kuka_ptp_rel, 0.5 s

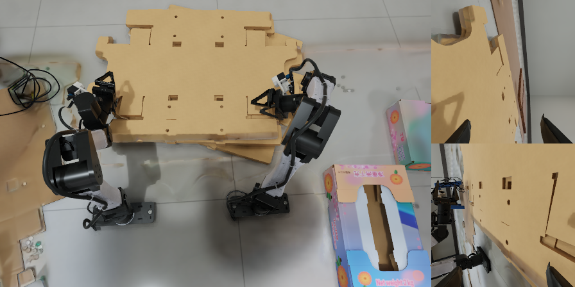R joints -30 110 77 -79 -55 -32, 317 -247 137, 23 82 -53, -2 -54 -84, 77. L joints 11 93 30 50 19 -76, 431 257 151, 97 -14 -21, 18 -19 96, 66. Camera -146 -32 1007, 36 -6 -93, -7 -100 4

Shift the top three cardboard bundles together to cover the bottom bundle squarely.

R: PTP_REL {A1 -0.07, A2 1.13, A3 -2.13, A4 3.37, A5 -0.12, A6 -0.06}
R: GRIP(77.8)
L: PTP_REL {A1 -0.26, A2 4.09, A3 -0.93, A4 5.12, A5 -0.35, A6 0.24}
